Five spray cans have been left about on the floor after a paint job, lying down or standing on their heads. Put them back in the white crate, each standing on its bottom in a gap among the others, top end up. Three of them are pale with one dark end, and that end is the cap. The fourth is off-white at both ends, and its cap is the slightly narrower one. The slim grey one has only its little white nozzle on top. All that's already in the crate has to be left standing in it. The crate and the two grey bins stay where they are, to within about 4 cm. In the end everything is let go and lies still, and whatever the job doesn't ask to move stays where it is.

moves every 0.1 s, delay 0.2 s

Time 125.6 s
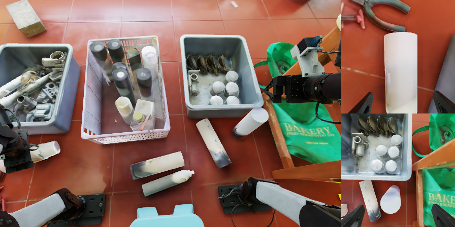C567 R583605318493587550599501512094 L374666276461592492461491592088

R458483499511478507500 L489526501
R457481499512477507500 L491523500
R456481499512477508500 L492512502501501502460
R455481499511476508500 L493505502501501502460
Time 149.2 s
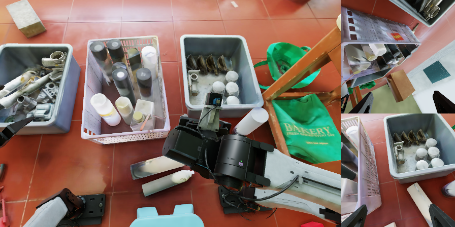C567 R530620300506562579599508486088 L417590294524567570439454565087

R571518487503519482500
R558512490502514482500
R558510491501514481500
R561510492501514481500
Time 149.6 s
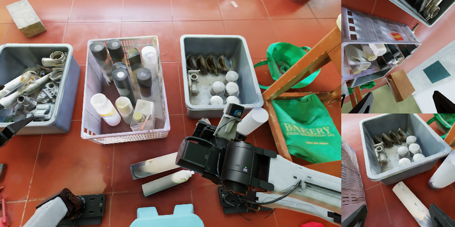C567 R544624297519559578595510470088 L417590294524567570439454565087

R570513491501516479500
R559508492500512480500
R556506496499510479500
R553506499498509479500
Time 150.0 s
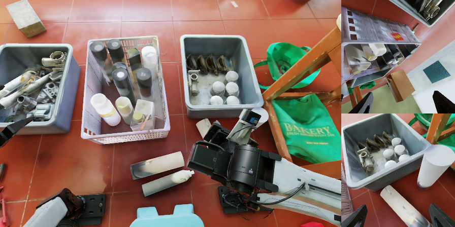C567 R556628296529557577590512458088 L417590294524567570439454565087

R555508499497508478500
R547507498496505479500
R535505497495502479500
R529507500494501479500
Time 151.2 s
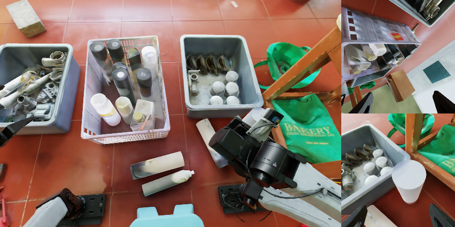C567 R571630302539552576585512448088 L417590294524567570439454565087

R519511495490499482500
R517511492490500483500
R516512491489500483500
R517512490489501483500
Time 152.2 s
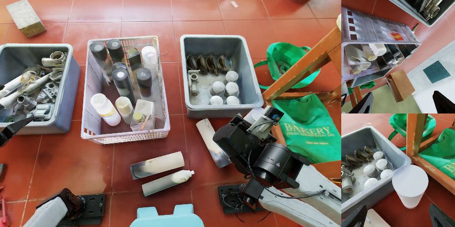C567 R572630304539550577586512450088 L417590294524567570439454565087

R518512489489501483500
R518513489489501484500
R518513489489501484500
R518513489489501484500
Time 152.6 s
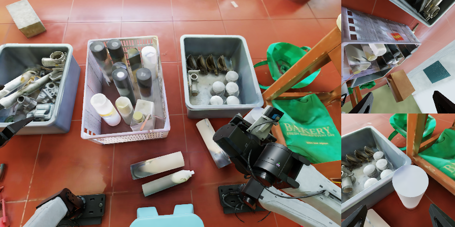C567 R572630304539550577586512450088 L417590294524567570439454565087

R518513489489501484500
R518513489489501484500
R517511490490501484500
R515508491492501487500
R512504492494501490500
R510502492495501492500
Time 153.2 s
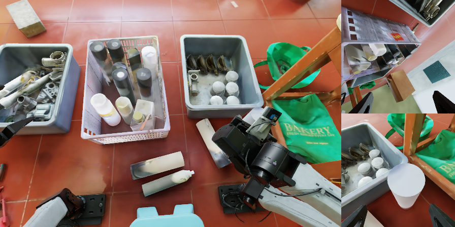C567 R574633303543551575586503449088 L417590294524567570439454565087

R510502493495501492500
R509502493496501493500
R509501494496501494500
R508501494496500494500
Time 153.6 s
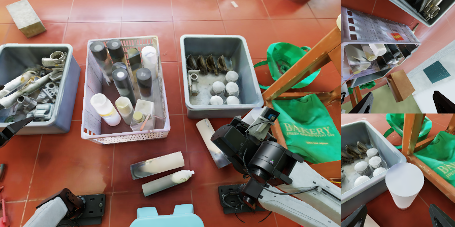C567 R574633303544551574586501449088 L417590294524567570439454565087

R508501494496501494500
R508501494496501494500
R508501494496501494500
R508501494496500494500
R508501494496500494500
R508501494496500494500
R508501493496501494500
R514505497496501494500 L502499500504502504507
R519508501495501493500 L503497500508504507507
R522513507495501493500 L505494501514507511500
R518515511494499494500 L505490503518509515500
R512517515494496496500 L506489505520511517500
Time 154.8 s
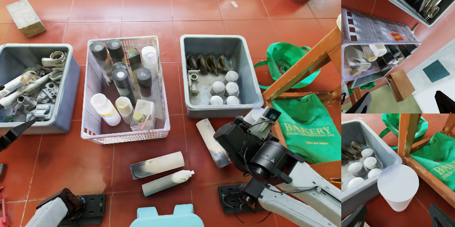C567 R580635303549550572584498445088 L418590293522565573441449563094

R507518517494495498500 L506487507522512518500
R503515516495494500500 L507486508522513519500
R500514516496494501500 L508484508523513519500
R499512513497494501500 L510482508523513520500
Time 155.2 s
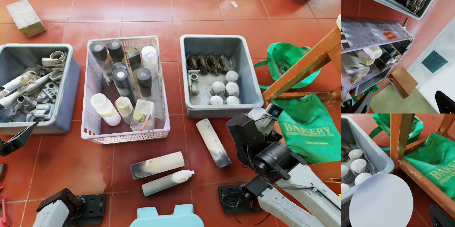C567 R586640308552550570582493444088 L419590292518555581455431557094

R498512511496495501500 L510481507524513520500
R497509506496495500460 L510482508524513520500
R496507503496496500460 L510481507524513520500
R496507500496496501460 L511480506524513521500
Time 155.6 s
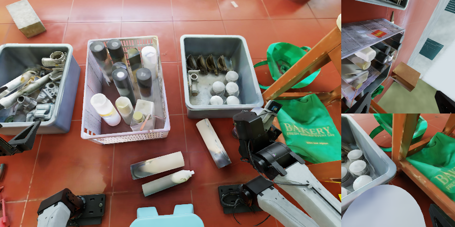C567 R587641311550550571583494445078 L421589292518543588470417547094

R497508498495497500460 L512478505525513522500
R498508497495498500460 L513479505525513522500
R498508496496498500460 L514479504525513522500
R499493497497499500460 L514478503524512522500
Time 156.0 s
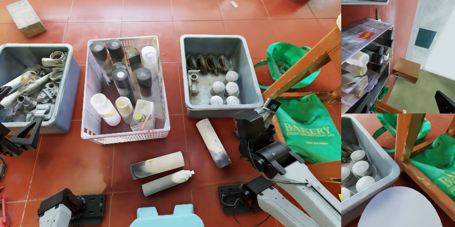C567 R586641313549550572584494447047 L424588292521528594490405531094

R499478498 L514477502524512521500
R500473498498499500490 L512478501521510518500
R493461503499499505490 L512480500520509517500
R488458505499499510490 L512480499519509517500
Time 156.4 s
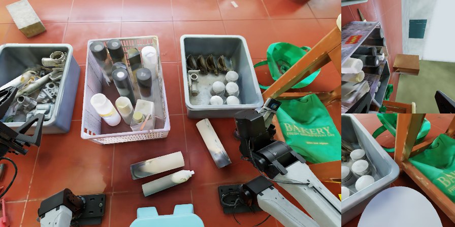C567 R586638312548551571585493447047 L427587293526516595506401514094

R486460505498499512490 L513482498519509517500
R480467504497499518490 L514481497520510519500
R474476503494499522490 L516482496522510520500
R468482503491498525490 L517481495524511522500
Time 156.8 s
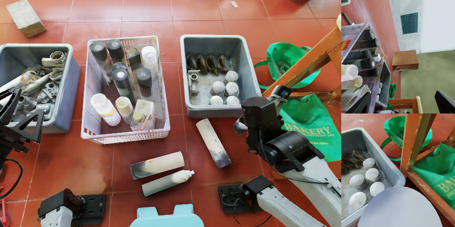C567 R582625316542554573586502448047 L428585293530506595518402501094

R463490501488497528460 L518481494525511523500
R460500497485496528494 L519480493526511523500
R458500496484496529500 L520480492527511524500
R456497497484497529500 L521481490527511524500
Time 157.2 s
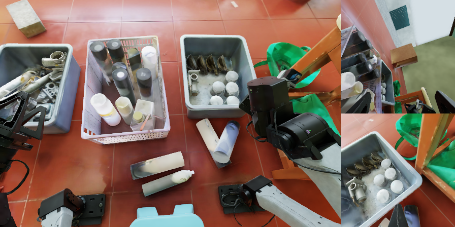C567 R572617320527564572584522449000 L431585292537496593533407483094

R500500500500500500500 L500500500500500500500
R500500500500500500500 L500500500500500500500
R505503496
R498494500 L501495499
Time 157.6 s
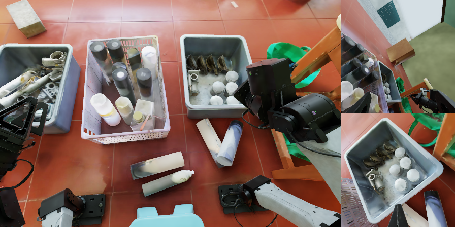C567 R566615323516570569580531450000 L434585292543491590539412472094

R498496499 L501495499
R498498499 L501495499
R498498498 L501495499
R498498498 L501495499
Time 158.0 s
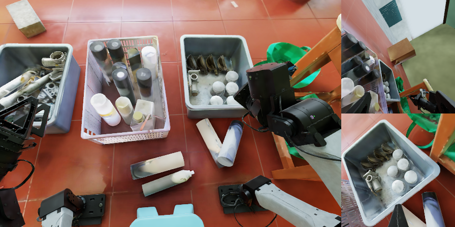C567 R566615322517569570581531450000 L434586292543492590538411474094

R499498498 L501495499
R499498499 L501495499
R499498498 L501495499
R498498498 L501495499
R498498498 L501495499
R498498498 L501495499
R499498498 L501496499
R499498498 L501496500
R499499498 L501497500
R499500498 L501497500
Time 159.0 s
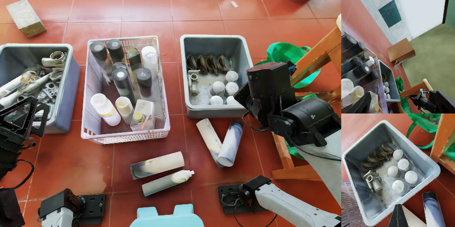C567 R566614323517569571581532450000 L434585292543491590539412473094

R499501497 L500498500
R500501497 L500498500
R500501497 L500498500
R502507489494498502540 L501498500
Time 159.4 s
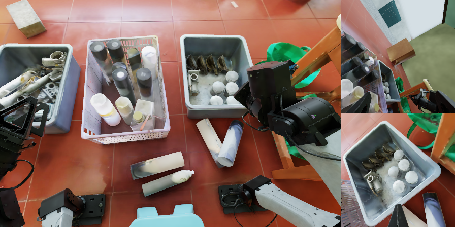C567 R566614323517569571581532450000 L434585292543491590539412472094

R504513481490496505540 L501498500
R507521468484494508540 L500498500
R508528458480492510540
R503527462482492508540 L500498500
R499531460481491508522 L501498500
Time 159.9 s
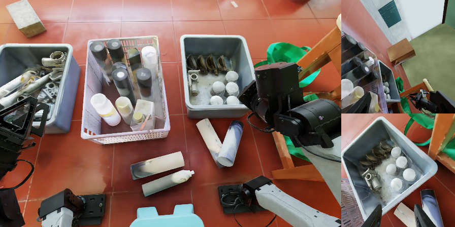C567 R570617319512574566579533448066 L434585292543491590539412472094

R498534458479490510506 L501498500
R498530462481491509500 L501498500
R498530459481491510500
R494532457480489511500
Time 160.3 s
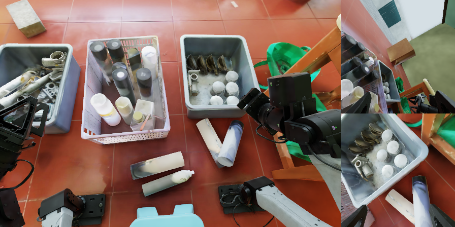C567 R572624310504583555578532446088 L434585292543491590539412472094

R494531459482490510500
R493534460482491510500
R491536460482491511500
R491536461482491511500
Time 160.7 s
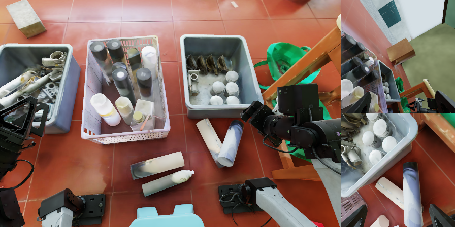C567 R573632301495590544579531447088 L434585292543491590539412472094

R491536467484492510500
R488533474488493509500
R488531479490494508500
R489525484493495507500
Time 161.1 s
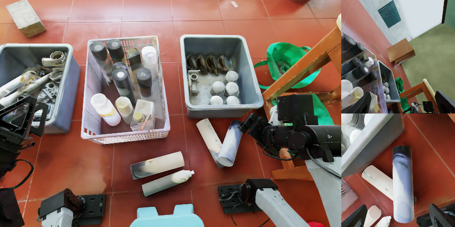C567 R573643293488594530579528446088 L434584292543490590539412472094

R491519491495496506500
R491516493497497505500
R492513495497498505500
R492513495497498505500
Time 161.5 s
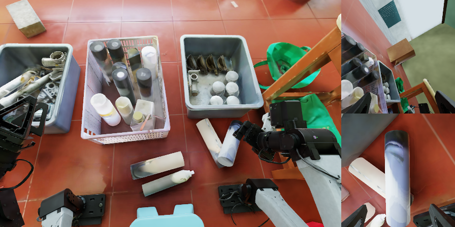C567 R572650291485595526580528447088 L434585292543490590539412472094

R492511495497498504500
R492512494497498504500
R492512493497499504500
R493511493496499504500
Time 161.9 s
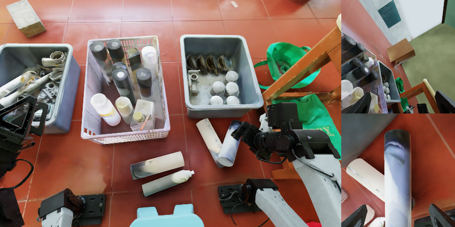C567 R571653292484595527580529447088 L434584292543490590539412472094

R493507492496499504500
R493504492496499504500
R493504491496499504500
R493505491496499504500
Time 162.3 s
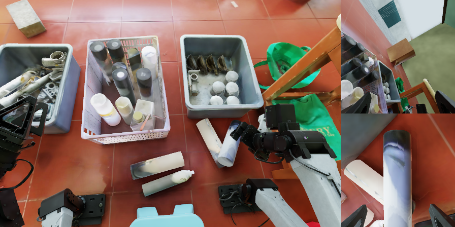C567 R571655292484595527580529447088 L434584292543490590539412472094

R493505490495499504500
R493505490495499504500
R493504490495499504500
R493504490495499504500
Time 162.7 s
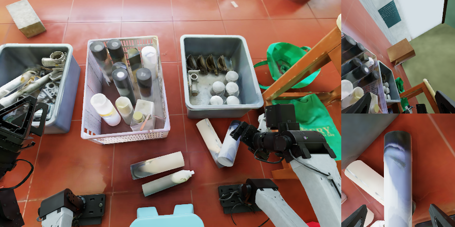C567 R571655292484595528580529447088 L434585292543491590539412472094

R493504490495499504500
R493504490495499504500
R493504490495499504500
R494504490495499503500
R495504491496499502500
R497503493497500501500
R498502495
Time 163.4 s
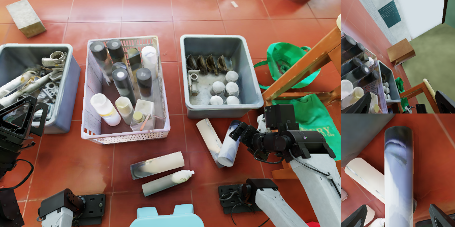C567 R570655291481595526580530448088 L434585292543491590539412472094

R499502495
R499502496
R499501496
R499501496
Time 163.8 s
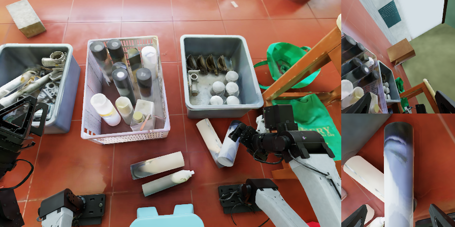C567 R570656290481595525580530447088 L434585292543491590539412472094

R500501496
R500501496
R500500497
R500500497
R500500496
R500500497
R500500497
R500500497
R500500497
R496514501
R493528506500500501500
R493527507
R495525513503500500500 L505498502500504503500
R495522517506501500500 L510496504499508506500
R496523516505501500500 L515495507499512508500
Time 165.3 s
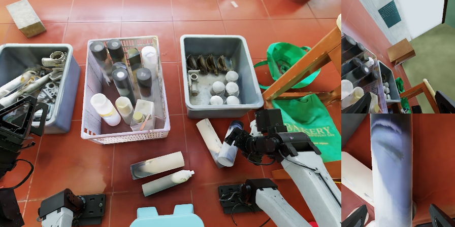C567 R568664289480596521580528447088 L434584292543491590539412472094

R497520514504501500500 L517496507499514510500
R499510514505501500460 L518498506499515510500
R499503512505501499460 L519498505500515511500
R500500509504501499460 L520498504501515511500
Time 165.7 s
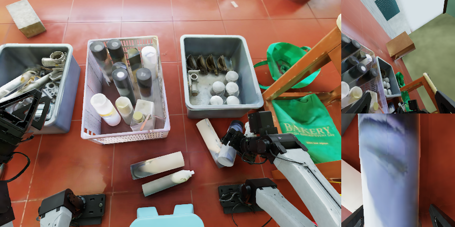C567 R567671291480596521580529447078 L437582295552495585542415469094

R501500505502501499460 L520498504501516511500
R501500505502501499460 L519499504501516510500
R501500505502500499460 L518499504501516510500
R504485505503500500460 L519501503502516509500
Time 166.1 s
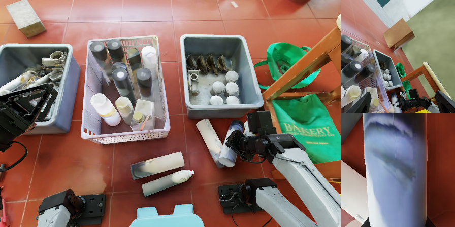C567 R566672292480595523580530447046 L442580298565501576546420462094

R508470505504500500490 L519500502502516509500
R507469505504500500490 L515501500502512507500
R503458504509496501490 L513500499502511506500
R497454499511492502490 L512502500501511505500
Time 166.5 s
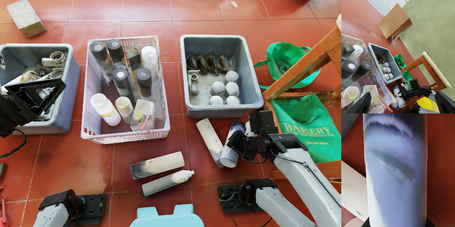C567 R568668292480595523579529446046 L447579302575507566547424455094

R495448495512490502490 L514499499502512505500
R496459498510492502490 L510500498502509504500
R491462497512488503490 L512502499502511504500
R485463495514484503490 L515501500502513505500
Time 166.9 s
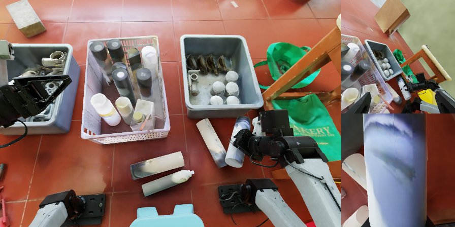C567 R567655291477592531581535454046 L450579304580510559546426451094

R479458497519480504490 L520499503502516506500
R475454501523478505490 L521500504502517506500
R473457506524477506490 L521502502503518506500
R473460510523477506490 L521504502503518506500
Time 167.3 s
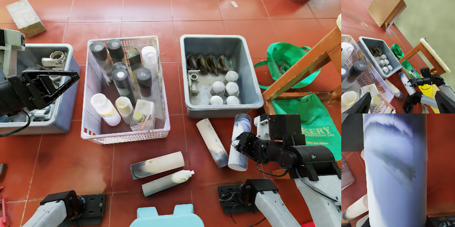C567 R563647287470588537586542471046 L455578307586514550544430444094

R472460516525477506490 L522505501503518505500
R471458521527476506490 L522505501503518505500
R469455525530476507490 L523505500503518504500
R468453528531476507490 L523504500503519503500
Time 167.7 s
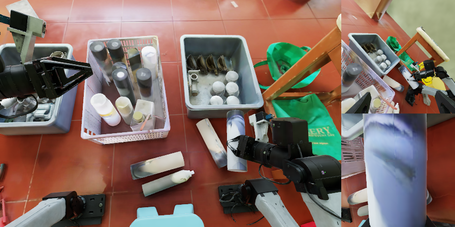C567 R557642286459582540588547492046 L460578310591519537540435435094

R467451529532476508490 L524506499503519503500
R467450529533476508490 L525506499503519503500
R466449529533477508490 L526508498502518502500
R465448528534476508490 L527508498502518502500
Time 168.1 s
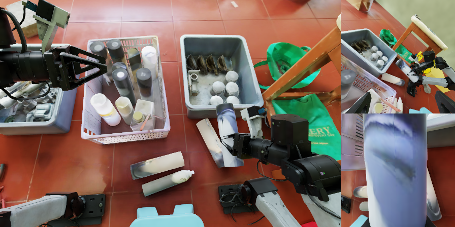C567 R549636290447573544584550518046 L468578314595523523532441426094

R465448527534476508490 L528509497502518501500
R465447526534476509490 L529509498502518501500
R465446525534476509490 L532512497501518501500
R464445523535476509490 L534513496501518500500
